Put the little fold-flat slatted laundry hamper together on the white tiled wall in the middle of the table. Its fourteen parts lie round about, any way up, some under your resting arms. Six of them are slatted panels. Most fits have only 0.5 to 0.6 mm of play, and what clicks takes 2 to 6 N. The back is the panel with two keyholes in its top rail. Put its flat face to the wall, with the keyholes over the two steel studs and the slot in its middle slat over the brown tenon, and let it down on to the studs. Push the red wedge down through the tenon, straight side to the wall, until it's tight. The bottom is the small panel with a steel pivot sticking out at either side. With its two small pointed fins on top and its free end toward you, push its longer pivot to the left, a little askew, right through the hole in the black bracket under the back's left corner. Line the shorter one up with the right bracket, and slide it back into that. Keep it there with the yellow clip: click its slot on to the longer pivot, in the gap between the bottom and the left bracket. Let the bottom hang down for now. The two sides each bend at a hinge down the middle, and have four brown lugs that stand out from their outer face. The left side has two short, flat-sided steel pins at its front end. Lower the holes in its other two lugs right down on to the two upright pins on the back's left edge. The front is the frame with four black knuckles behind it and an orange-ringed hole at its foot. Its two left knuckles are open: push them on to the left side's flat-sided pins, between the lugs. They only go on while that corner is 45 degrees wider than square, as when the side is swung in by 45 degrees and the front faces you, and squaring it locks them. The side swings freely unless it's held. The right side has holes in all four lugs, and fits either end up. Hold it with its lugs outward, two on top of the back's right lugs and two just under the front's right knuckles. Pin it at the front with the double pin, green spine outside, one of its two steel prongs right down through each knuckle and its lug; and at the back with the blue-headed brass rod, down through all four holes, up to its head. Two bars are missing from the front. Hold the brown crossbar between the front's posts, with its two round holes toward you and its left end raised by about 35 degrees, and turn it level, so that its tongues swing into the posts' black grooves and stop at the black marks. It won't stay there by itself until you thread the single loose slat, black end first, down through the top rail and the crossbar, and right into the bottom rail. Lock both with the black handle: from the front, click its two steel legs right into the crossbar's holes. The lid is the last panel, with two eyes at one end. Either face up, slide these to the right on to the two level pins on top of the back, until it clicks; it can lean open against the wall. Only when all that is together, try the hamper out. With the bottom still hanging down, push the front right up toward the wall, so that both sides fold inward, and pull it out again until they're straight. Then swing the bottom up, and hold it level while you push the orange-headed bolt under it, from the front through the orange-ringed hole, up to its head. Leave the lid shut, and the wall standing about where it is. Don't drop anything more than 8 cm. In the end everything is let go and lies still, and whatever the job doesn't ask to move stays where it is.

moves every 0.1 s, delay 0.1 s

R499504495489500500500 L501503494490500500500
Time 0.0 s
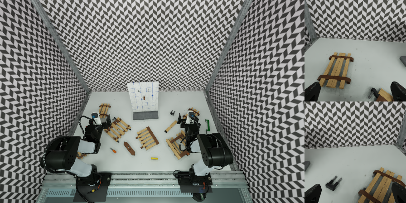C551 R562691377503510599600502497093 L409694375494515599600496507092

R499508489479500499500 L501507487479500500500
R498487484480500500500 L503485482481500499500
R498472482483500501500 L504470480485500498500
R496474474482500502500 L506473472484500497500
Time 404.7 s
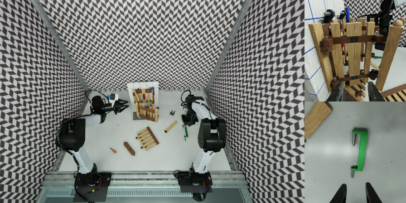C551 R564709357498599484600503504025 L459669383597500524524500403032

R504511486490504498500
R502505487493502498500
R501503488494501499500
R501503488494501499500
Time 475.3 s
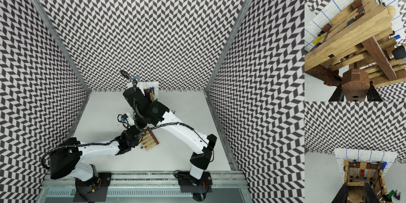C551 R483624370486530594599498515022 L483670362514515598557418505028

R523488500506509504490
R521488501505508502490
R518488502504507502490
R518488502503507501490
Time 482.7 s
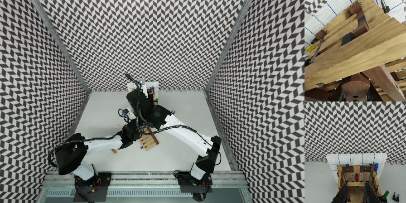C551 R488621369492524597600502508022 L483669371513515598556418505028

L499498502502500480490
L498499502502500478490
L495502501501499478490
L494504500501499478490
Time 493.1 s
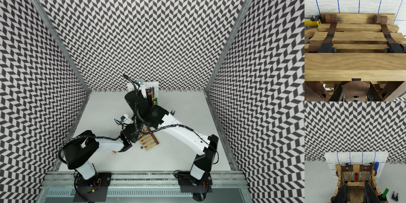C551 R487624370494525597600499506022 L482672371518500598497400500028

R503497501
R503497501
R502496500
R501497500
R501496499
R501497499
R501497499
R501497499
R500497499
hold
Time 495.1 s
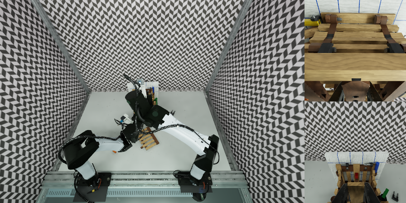C551 R487623371493525597600499507022 L482672371518500598497400500028

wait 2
R500500500
R500502500
R500504500
R500506500
R500508501
R499511501
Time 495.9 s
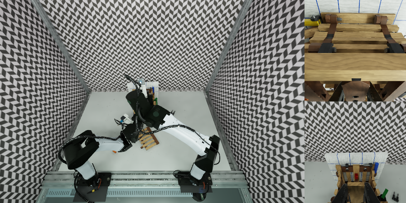C551 R488623370493524597600500507022 L482672371518500598497400500028

R498512502
R498512501
R498510501
R499508501
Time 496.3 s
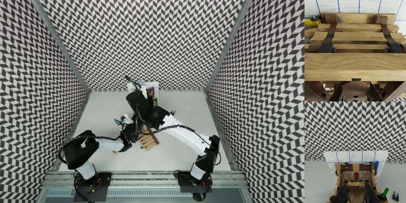C551 R487625370493525597600500507022 L482672371518500598497400500028

R499506501
R499505501
R499506501
R499506501
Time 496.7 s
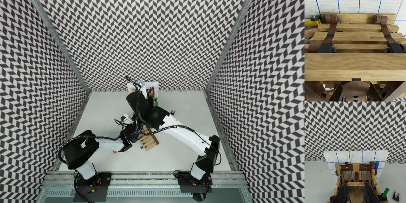C551 R487625370493524597600500507022 L482672371518500598497400500028

R499506500
R499504501
R499503501
hold
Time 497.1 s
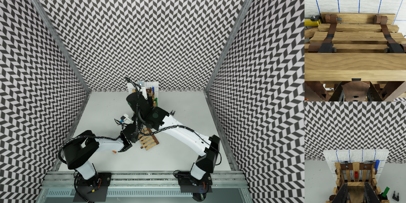C551 R487626370493525597600500507022 L482672371518500598497400500028

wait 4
R499504500500500499509 L501501500500500501509
R499507500
R499509500
R500508499
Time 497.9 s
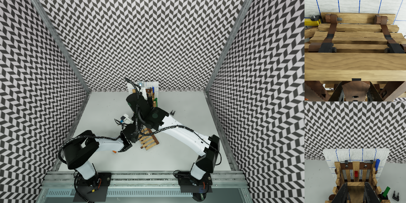C551 R487628371493526596600499507022 L482672371518500598497400500028

R500505499
R501504499
R502503498
R502502498
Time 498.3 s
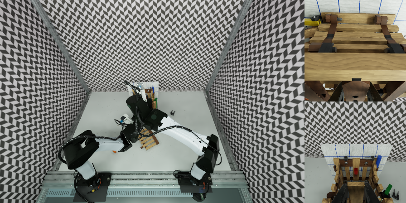C551 R487632371494526596600498507022 L482672371518500598497400500028

R502503498
R502503499
R501501498
R501498499
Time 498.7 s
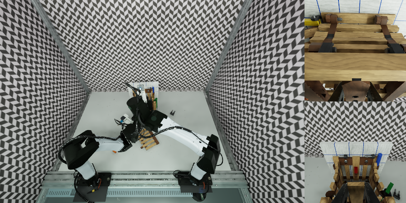C551 R487634371494526596600498507022 L482672371518500598497400500028

R501497499
R501497499
R501497498
R501497498
R501497498
R501497499
R501497499
R501497499
R501497499
R501497499
R501498500
R501498499502499501500
R500500498502499502500
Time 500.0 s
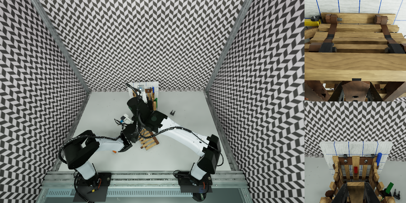C551 R487634371493525597600499507022 L482672371518500598497400500028

R500501497503499502500
R499504498
R499508499502500499500
R498510499
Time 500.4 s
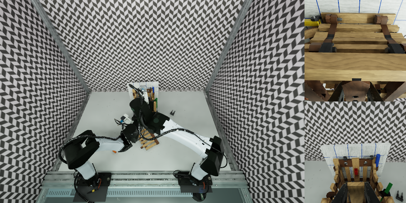C551 R489633370492521597600503507022 L482672371518500598498400500028

R498511500
R497510500
R498509500
R498510500
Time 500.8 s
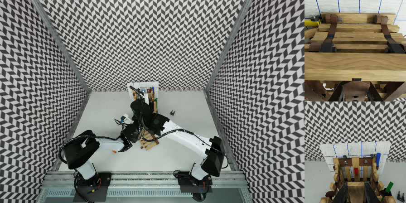C551 R489634370492520598600504507022 L482672371518500598498400500028

R498511500
R497512500499500497500
R497510500499500497500
R497508500500500497500
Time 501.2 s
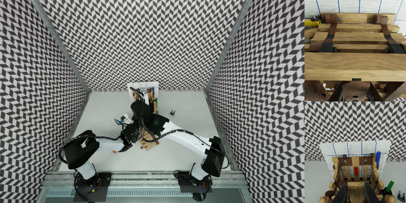C551 R489635370492520598600504507022 L482672371518500598498400500028

R498507500500500497500
R497507500499499497500
R497507500499499496500
R497507500499500496500
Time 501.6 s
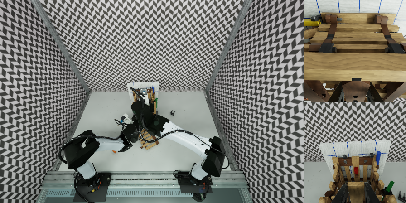C551 R489635370492520598600504507022 L482672371518500598498400500028

R497507500499500497500
R498507500499500497500
R498507500
R498506500
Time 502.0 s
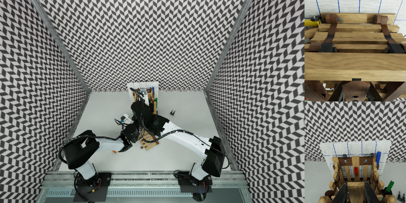C551 R488635370492520598600503508022 L482672371518500598498400500028

R498506500
R498506501
R498506501
R499505501
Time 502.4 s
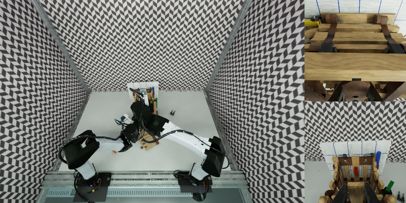C551 R488636370492520598600502507022 L482672371518500598498400500028

R500503500
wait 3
R501504502499500499500
R501506504498501499500
R501509504
R501511504
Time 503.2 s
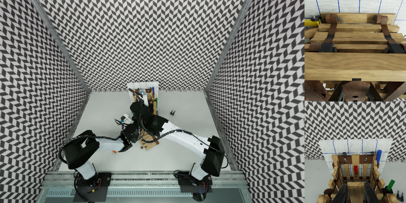C551 R488638370493521597600500507022 L482672371518500598498400500028

R502510503
R501512503499500499500
R501512502
R501511502
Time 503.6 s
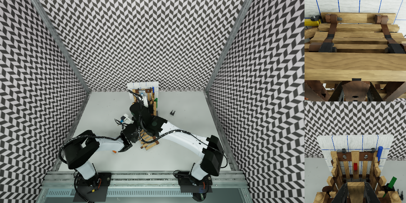C551 R488641370493522597600500507022 L482672371518500598498400500028

R501508502
R501507502
R501504502
R501503502
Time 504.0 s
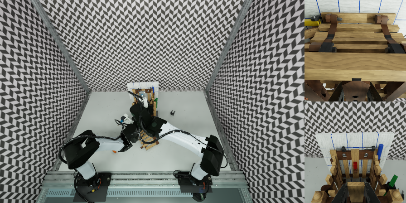C551 R488642370493522597600500507022 L482672371518500598498400500028

R501503502
R501503502
R500503501
R500502501
R500502501
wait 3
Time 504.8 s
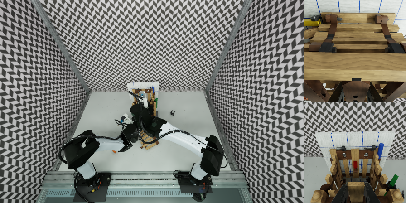C551 R488642370493522597600500507022 L482672371518500598498400500028

R503510497491499497500
R506520494482500494500
R506517493478500494500
R505513492478501494500
R505511492479501495500
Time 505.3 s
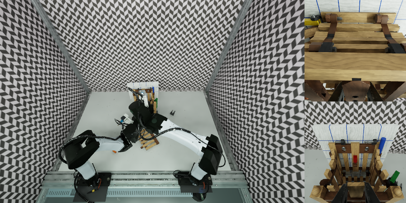C551 R488644370493536593600499508022 L482672371518500598498400500028

R505510492480501495500
R502502496485501498500
R499493500489501500500
R499493500494501501500
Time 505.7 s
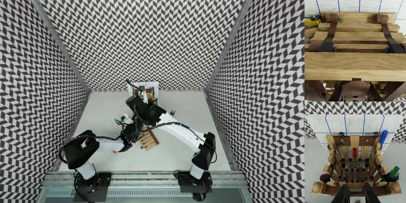C551 R488644370494550586600498508022 L482672371518500598498400500028

R500494500497501502500
R501494499
R501493499
R500493499
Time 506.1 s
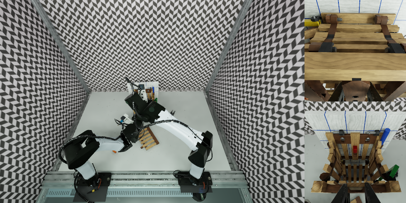C551 R488644370494553585600497508022 L482672371518500598498400500028

R500493499
R500493500
R500493500
R500494500
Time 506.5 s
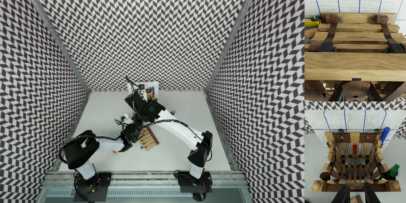C551 R488644370494554584600498508022 L482672371518500598498400500028

R500494500
R500494501
R500494501
R500494501
R500495501
R500495501
R500495501
R500496501
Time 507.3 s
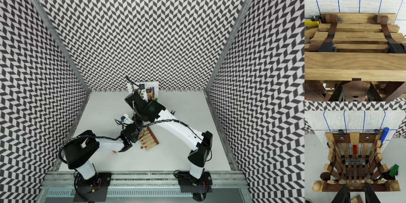C551 R488644370494554584600499508022 L482672371518500598498400500028

R500497501
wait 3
R501502501
R501504500499500501500
R501507500
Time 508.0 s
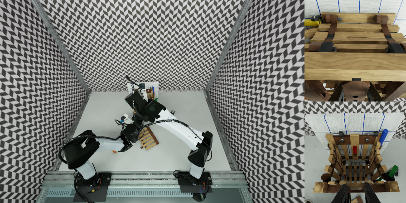C551 R488643370494553585600499507022 L482672371518500598498400500028

R501509499
R500512499
R500514498
R500516498497499499500
